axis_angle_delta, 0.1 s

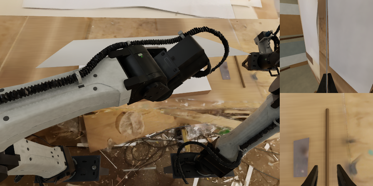R 388 -493 66, 51 0 -86, -6 -100 -3, 32. L 273 -44 247, 82 1 -57, -57 -2 -82, 3. Camera -26 -1 617, 46 -3 -89, -3 -100 2

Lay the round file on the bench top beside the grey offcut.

right position: 0.6 -0.2 2.9; rotation: -0.45 -0.88 0.13 3.6; gripper: 3.3
left position: -1.8 0.0 -2.3; rotation: -0.10 -0.99 0.12 8.1; gripper: 0.0
